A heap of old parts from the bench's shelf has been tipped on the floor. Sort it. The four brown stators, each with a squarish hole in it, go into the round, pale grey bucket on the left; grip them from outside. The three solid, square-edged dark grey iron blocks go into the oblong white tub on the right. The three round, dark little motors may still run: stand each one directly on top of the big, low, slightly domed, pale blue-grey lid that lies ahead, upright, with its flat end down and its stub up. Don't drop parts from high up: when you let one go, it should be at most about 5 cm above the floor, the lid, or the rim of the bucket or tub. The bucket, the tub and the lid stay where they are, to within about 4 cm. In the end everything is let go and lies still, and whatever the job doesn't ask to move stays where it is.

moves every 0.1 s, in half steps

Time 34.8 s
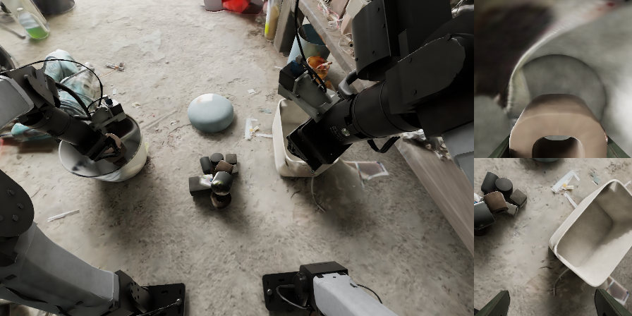C561 R535575303487590541569479569074 L415620325515596522580502440074

R430534476513398458500 L502522489493502500511
R431534474513398458500 L501504484490502501500
R433534475515400459500 L498468484492502502500
R433534475514400461500 L493434493
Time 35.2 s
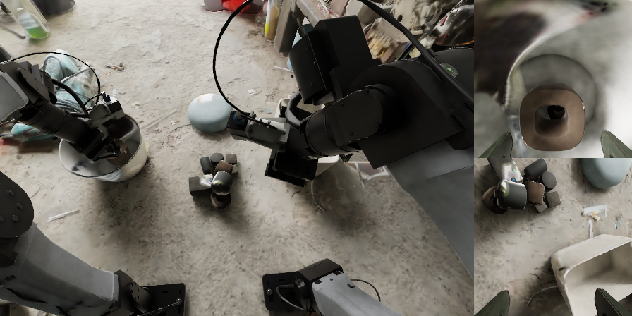C561 R522582298483592536519467592074 L416615323517597520580499440079

R434534476514400461500 L494432498502488504500
R433536478514398461500 L497446498503474502500
R432544479512398460500 L505468484501450498500
R434550480510398459500 L512478479500430493500
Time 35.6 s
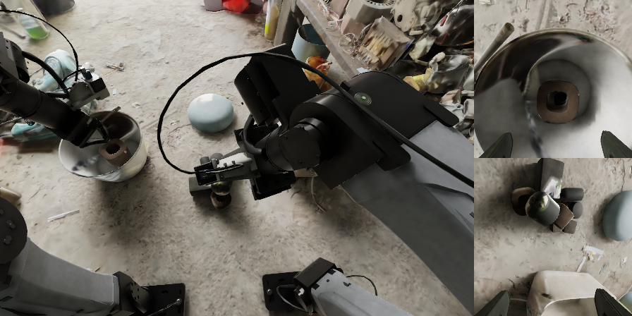C561 R510588294481593531464464586074 L416600324512595530587505451079

R439556484512400460500 L519484464501414491500
R443558489512400460500 L521494449498404489500
R457562496511412464500 L518506440494398487500
R469564504508424469500 L512510438494396487500
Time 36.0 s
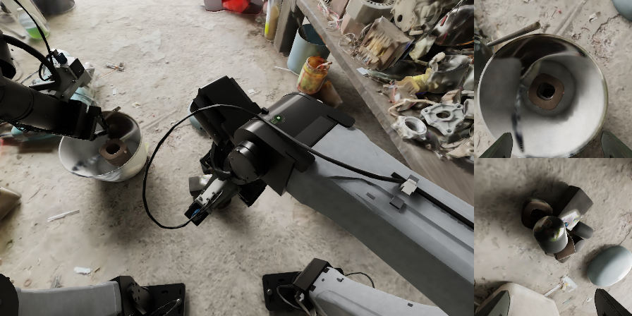C561 R500599293483595527421471553074 L422588317500591542600502497079

R482572510507450478500 L506518444492404490500
R486578515504470486500 L501524451491412492500
R493556507501484491500 L493538467489438495500
R498530499500490493500 L487550477485460497500
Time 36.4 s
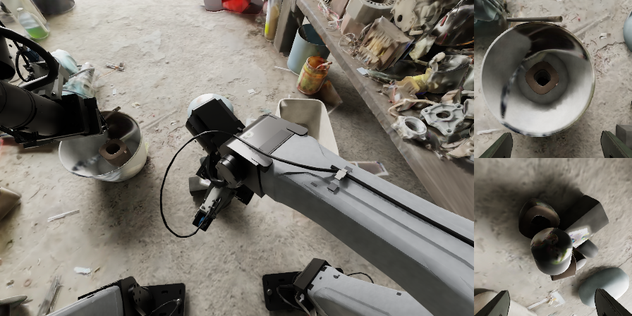C561 R498608295485595526414474544074 L425584313492589544596496526080

R500508500501494496500 L482558483481476500500
R498504499 L484558487482484502500
R498504499 L486558488482490502500
R498504499 L486558488482492502500
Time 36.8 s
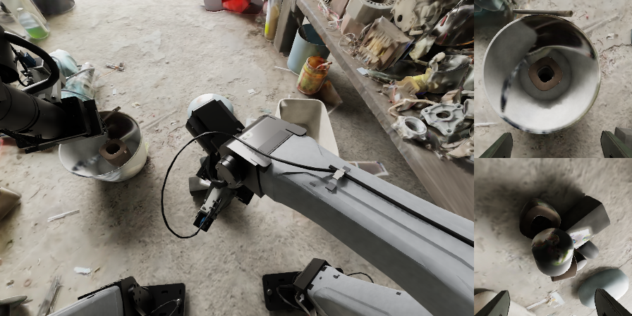C561 R498608295485595526413475543074 L424586311489591541595496532080

R498504499 L490546493484494502500
L491532499489496502500
L496518499493498503500
L497508501
